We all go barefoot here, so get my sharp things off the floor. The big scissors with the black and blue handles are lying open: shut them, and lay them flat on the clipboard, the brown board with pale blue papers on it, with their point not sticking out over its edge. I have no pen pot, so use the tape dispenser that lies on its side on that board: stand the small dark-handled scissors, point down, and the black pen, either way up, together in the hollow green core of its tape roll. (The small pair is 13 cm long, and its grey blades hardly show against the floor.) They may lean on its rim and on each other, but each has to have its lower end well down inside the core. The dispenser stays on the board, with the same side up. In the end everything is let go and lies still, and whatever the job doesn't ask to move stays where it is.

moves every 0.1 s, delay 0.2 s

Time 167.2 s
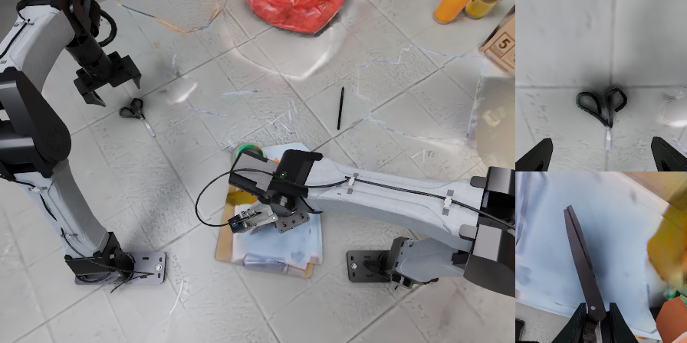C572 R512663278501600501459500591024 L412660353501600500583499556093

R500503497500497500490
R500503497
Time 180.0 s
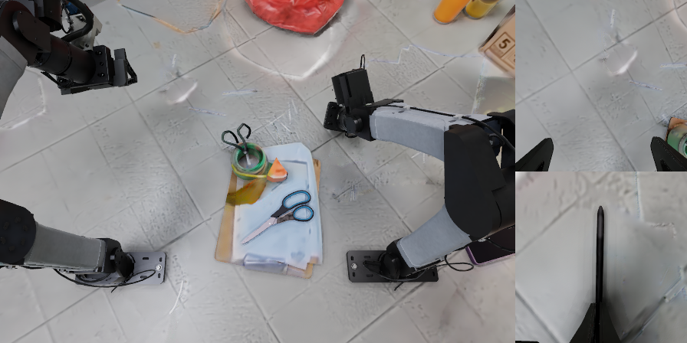C572 R555675346510586550598500480005 L423630343516593534598483502092

R467437491498506509505 L503497503503508496500
R448426490499508514500 L503496501503505497500
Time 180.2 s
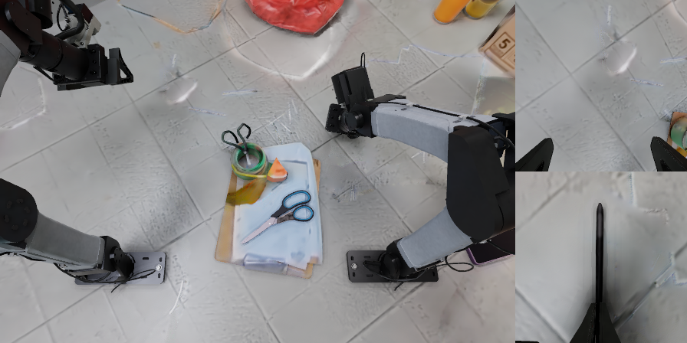C572 R557675341513590541598495479005 L421632344521593532598480495092

R436422489500512518500 L501497501502503497500
R429427482498514521500 L501497501502502498500
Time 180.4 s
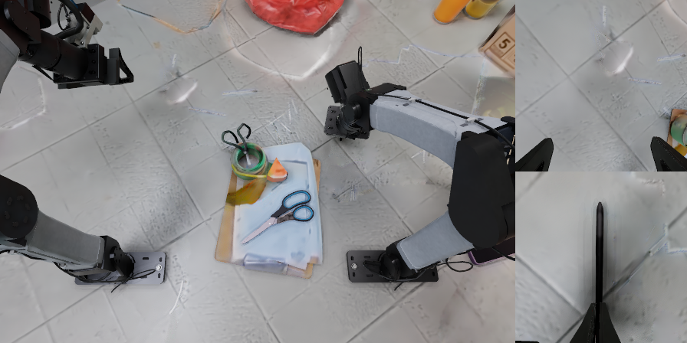C572 R553669335514594530597493478005 L422632345523592532597479492092

R427435476495516522500 L500497501
R425443471492517522500 L500497500
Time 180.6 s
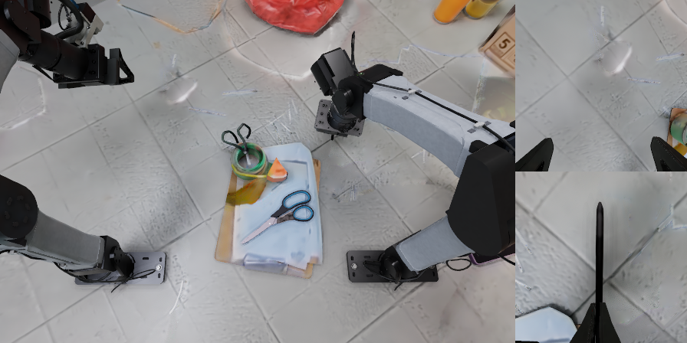C572 R544660330511597523596495474005 L422632345524592532597478491092

R423451468490517522500 L500498500
R421461464487517521500 L500498500
